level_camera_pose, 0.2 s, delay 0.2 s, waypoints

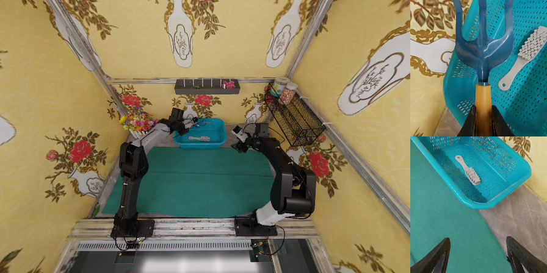R 181 627 479, -55 64 54, 61 -13 78, 67. L -136 650 626, 25 74 63, 41 51 -76, 21. Camera 805, -1 77 64, 100 1 0
R545657370445564554561487578067 L466663407525574563541551424021

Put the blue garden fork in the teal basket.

R545657370445564554561487578068 L477682419541569559511561421000
